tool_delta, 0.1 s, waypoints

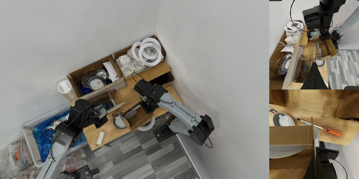R 70 1133 249, -6 100 -5, 79 7 60, 2. L -118 954 200, 64 63 45, 51 9 -85, 1. Camera 1278, -1 96 29, 100 1 0

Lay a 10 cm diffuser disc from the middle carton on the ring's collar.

R499509508495509515498 L486504500502501518499
